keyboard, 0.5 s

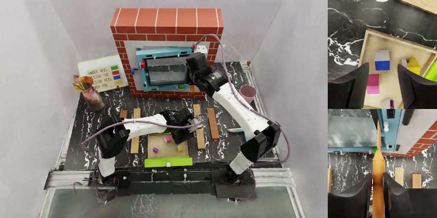R 103 654 573, -9 55 83, 100 8 5, 18. L 51 909 377, 37 92 14, 34 1 -94, 46. Camera 964, -3 85 52, 100 4 0

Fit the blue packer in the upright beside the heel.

R> d10 f1 w1 x18 L> d1 r1
